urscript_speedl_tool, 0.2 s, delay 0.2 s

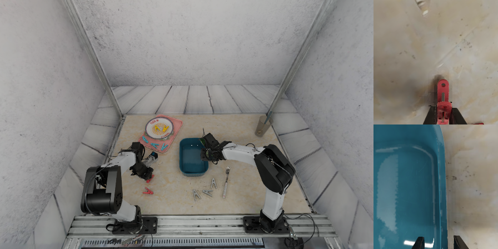R 107 829 488, -18 89 41, 98 20 2, 30. L -218 844 369, 21 98 4, 84 -17 -51, 11. Camera 879, -1 74 67, 100 1 0

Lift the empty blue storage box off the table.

speedl(in_tool([0.000, 0.000, 0.003, -0.01, -0.01, 0.00]), a=5) # right
rq_move(255) # right
speedl(in_tool([-0.003, 0.000, 0.000, -0.01, 0.00, -0.03]), a=5) # left
rq_move(194) # left
